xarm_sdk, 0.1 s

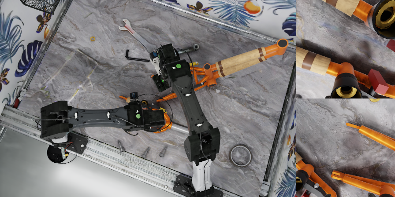R 351 -14 138, 8 18 -98, 76 -65 -6, 40. L 168 28 79, 10 4 -99, 45 -89 1, 32. Camera 15 -73 1181, 23 8 -97, 35 -94 0
right.set_servo_cartesian([351.2, -14.2, 138.4, -176.7, -10.8, 49.0])
right.set_gripper_position(357)
left.set_servo_cartesian([167.9, 28.1, 79.4, 179.6, -6.4, 26.9])
left.set_gripper_position(284)

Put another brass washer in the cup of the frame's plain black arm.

right.set_servo_cartesian([391.7, 1.6, 126.1, -177.5, -16.2, 54.8])
right.set_gripper_position(362)
left.set_servo_cartesian([168.3, 26.8, 102.3, 175.9, -6.4, 27.4])
left.set_gripper_position(281)
